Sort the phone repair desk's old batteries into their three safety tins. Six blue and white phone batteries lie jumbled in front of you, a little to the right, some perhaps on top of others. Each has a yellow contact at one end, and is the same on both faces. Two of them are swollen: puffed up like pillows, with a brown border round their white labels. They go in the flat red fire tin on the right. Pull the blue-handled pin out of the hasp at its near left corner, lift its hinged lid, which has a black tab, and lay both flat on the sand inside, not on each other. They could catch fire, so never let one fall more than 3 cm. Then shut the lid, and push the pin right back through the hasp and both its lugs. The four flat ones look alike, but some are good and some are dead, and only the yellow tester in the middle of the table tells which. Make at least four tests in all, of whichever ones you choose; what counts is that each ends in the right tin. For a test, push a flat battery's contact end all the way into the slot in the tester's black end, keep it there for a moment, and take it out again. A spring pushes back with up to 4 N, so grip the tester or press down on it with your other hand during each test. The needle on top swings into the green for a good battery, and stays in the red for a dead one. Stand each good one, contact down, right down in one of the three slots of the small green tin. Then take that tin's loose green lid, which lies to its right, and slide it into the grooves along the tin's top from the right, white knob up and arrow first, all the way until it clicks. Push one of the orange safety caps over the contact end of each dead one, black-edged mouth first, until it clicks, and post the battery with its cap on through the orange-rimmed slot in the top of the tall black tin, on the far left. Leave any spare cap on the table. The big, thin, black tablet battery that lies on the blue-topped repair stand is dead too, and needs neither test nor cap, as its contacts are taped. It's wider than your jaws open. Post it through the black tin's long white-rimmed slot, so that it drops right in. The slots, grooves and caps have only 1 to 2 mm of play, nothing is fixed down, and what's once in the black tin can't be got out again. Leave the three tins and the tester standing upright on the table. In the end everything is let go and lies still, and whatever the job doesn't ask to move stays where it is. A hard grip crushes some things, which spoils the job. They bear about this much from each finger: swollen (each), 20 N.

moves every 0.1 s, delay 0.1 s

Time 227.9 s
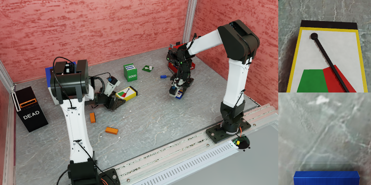C542 R549671433499600492415503553042 L472670425568549554562499422083

R502505497
R502505497
R502504497497499501500
R502504497
R502502498
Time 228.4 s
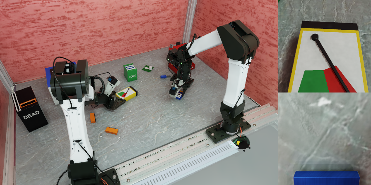C542 R550672433498600491415503552042 L472670426568549554562499422083

hold
hold
hold
hold
R500500500500500499526 L500500500500500500491
